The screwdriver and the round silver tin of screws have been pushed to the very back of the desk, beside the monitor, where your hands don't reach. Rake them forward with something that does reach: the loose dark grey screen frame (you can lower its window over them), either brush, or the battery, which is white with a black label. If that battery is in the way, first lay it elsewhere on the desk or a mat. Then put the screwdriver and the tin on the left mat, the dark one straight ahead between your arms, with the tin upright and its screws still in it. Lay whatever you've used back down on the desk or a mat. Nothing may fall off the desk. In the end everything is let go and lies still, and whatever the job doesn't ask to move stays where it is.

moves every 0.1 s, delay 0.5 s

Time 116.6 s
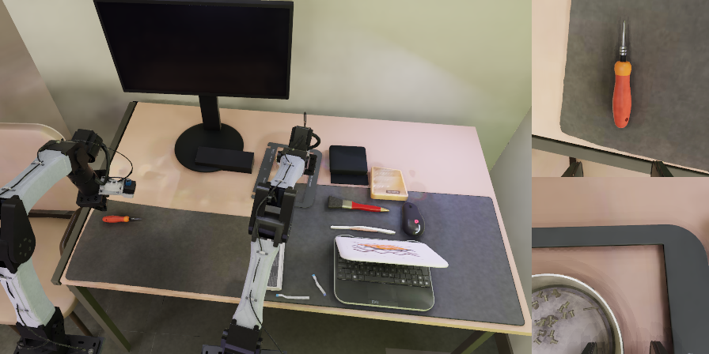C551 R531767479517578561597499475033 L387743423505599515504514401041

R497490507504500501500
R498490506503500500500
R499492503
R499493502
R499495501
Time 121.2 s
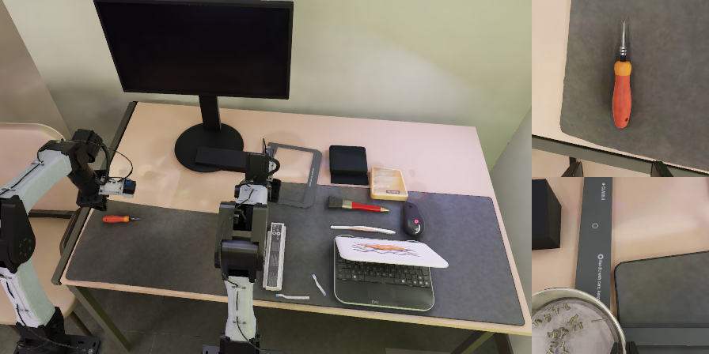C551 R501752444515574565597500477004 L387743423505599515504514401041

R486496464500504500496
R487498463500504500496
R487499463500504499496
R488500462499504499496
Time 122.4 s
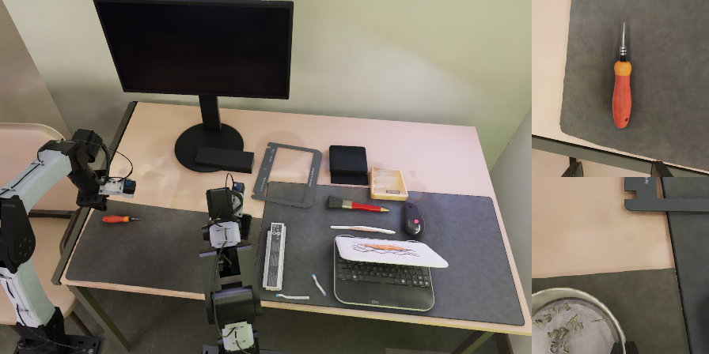C551 R480755413514578561598499479004 L387743423505599515504514401041

R507516493501503498497
R507520490498503498497
R507517489498502498497
R506511494499502498497
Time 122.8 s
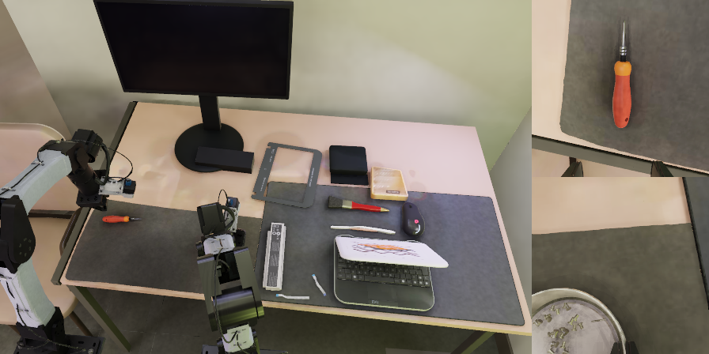C551 R477761406515578560597498478004 L387743423505599515504514401041

R505511495499502498497
R505510497499502498497
R505510498499502498497
R505509498499502498497
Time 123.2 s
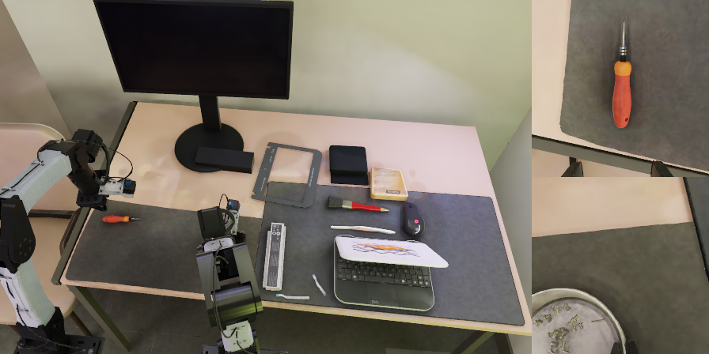C551 R477764407515576563597500476004 L387743423505599515504514401041

R505509496498501497497
R505509494497501497497
R506509493497501497497
R506509493497501497497
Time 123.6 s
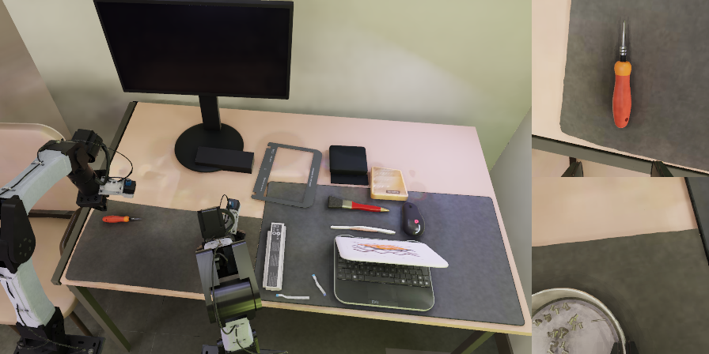C551 R477764409515575565597502475004 L387743423505599515504514401041

R506509493497501497497
R506509493497501497497
R506509493497501497497
R506509493497501497497
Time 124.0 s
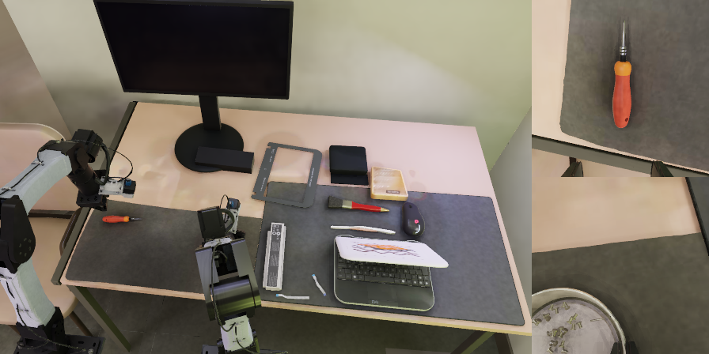C551 R476764410515574566597503475004 L387743423505599515504514401041

R506509493497501497497
R506508492497501497497
R506508492497501497497
R506508492497501497497
R506508492497501497497
R503504496498500498527
R500500500500500500527
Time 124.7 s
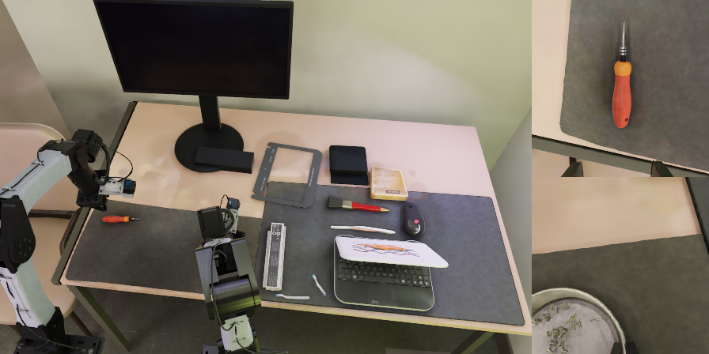C551 R476764410515574566597503475004 L387743423505599515504514401041

R498491503503500501517
R497479507507500503500
R497455506514499505500
R497431506520499507500
R499432497517499506500
R502447487510499504500
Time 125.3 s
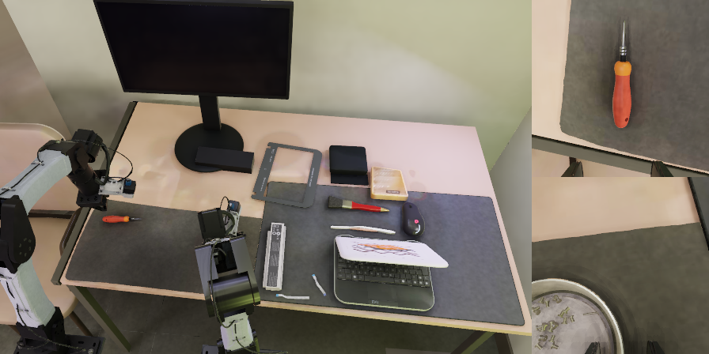C551 R477766409516575564597501474029 L387743423505599515504514401041

R503464484505499502500
R502468488505499502500
R500480495504499502500
R498489500503499502500
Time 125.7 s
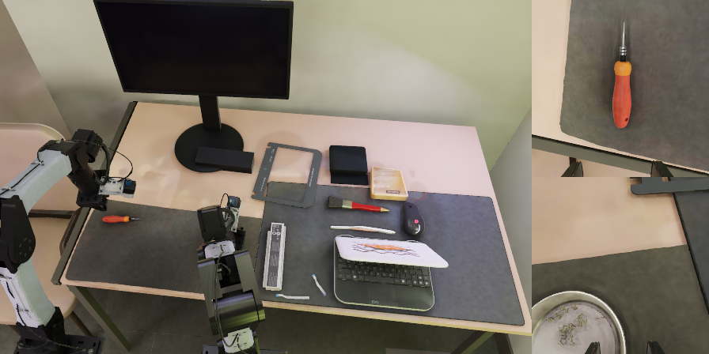C551 R477756409514569571597506475029 L387743423505599515504514401041

R498494502501499501500
R498497502
R497499503500499501500
R497499503500499501500
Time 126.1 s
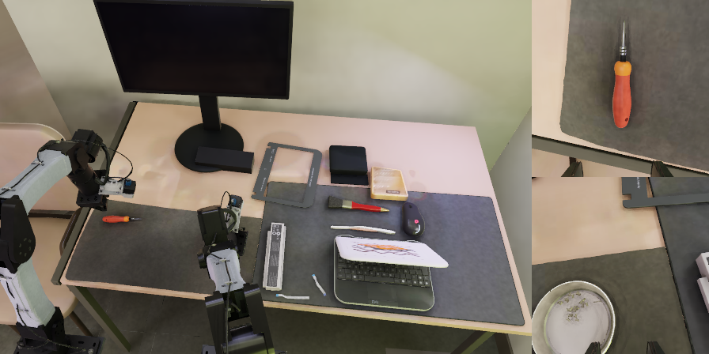C551 R479748403514569571597506475029 L387743423505599515504514401041

R497499503500499501500
R497496504
R497493504
R497491504503499502500
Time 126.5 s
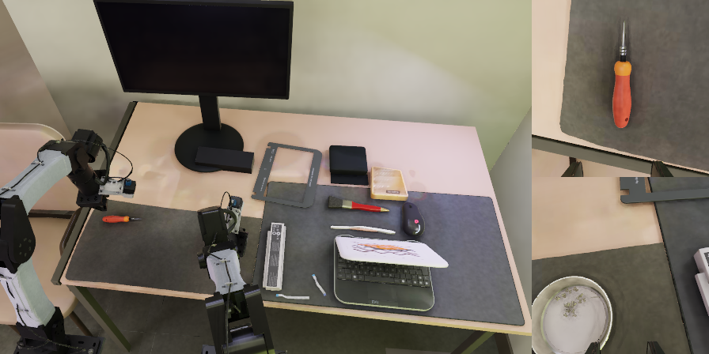C551 R479749402515570570597505475029 L387743423505599515504514401041

R497490504503499502500
R497490504503499502500
R497490505503499502500
R497490505503499502500
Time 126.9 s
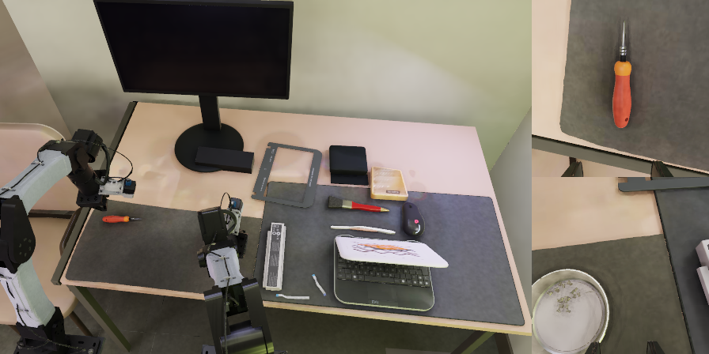C551 R479752402515572567597503474029 L387743423505599515504514401041

R497489505504499502500
R497488505504499502500
R497488505504499502500
R497488505504499502500
R497489505504499502500
R497488505504499502500
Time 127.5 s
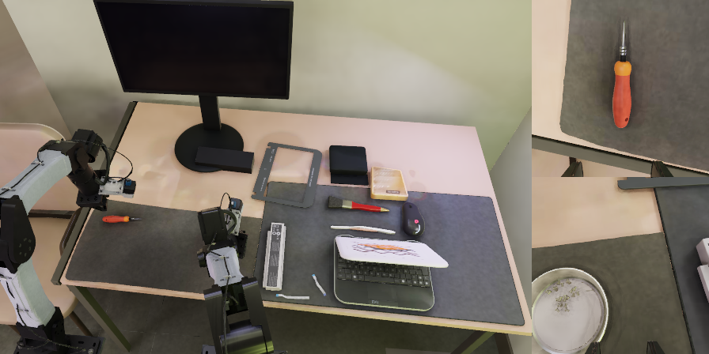C551 R479752402516573567597503474029 L387743423505599515504514401041

R497489504504499502500
R497489505504499502500
R497489505504499502500
R497489504504499502500
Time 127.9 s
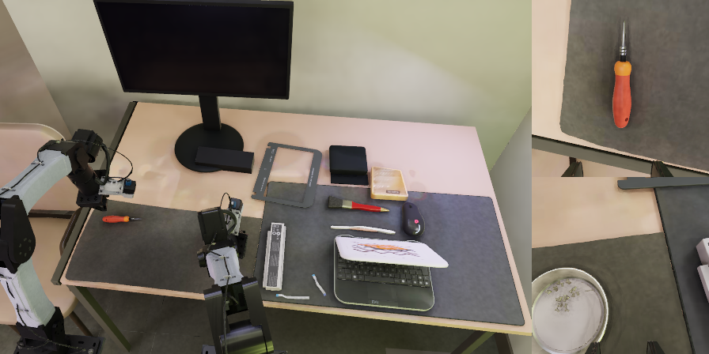C551 R479752402516573567597503474029 L387743423505599515504514401041

R497489504504499502500
R497489504504499502500
R497489505504499502500
R497489504504499502500
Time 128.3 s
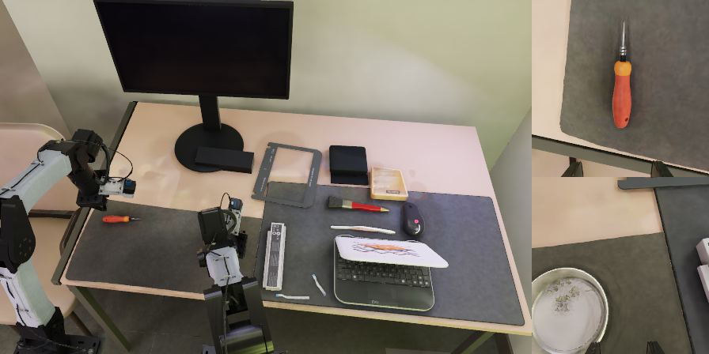C551 R479752402516573567597503474029 L387743423505599515504514401041

R497489504504499502500
R497489504504499502500
R497489504504499502500
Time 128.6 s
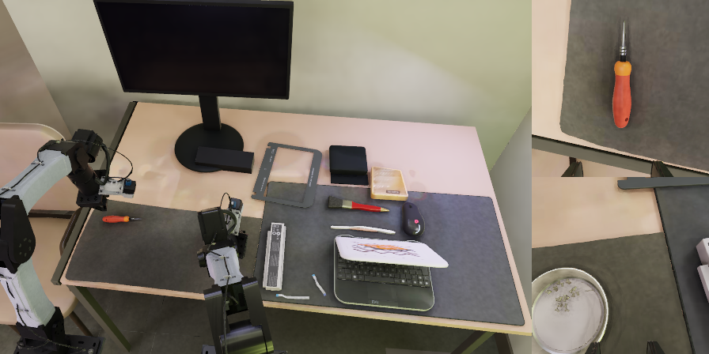C551 R479752402516573567597503474029 L387743423505599515504514401041

done
